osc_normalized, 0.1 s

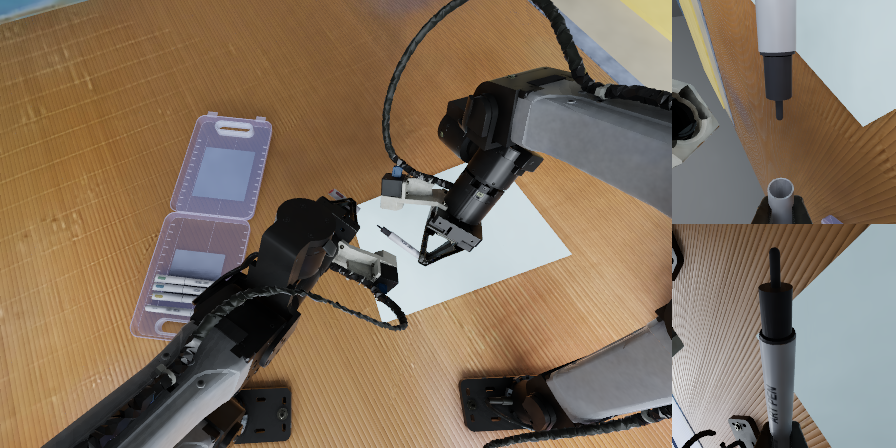R 211 -81 89, -49 39 -78, 69 -38 -62, 10. L 285 35 112, 73 -47 -49, -31 42 -85, 12. Camera 87 67 560, 36 -3 -93, -4 -100 1

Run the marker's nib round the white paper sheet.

[0.014, 0.021, 0.005, -0.002, -0.007, -0.001, 0.88, 0.000, 0.000, 0.000, 0.000, 0.000, 0.000, 0.85]
